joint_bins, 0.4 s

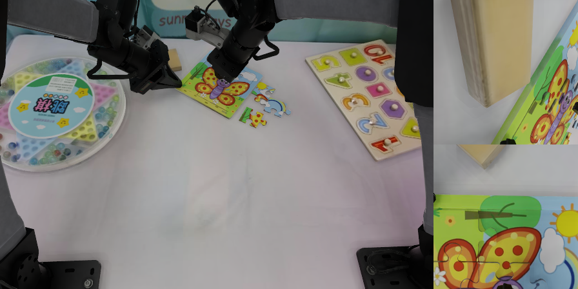R joints 35 128 100 -40 -7 -19, 413 1 32, 23 30 -93, 81 -58 1, 0. L joints -15 119 73 -19 38 -35, 403 96 17, 14 -66 -73, 14 -72 68, 0. Camera -61 44 533, 50 -5 -86, -5 -100 3

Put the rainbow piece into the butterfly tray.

129 132 127 128 129 128 0 128 128 127 129 128 128 0
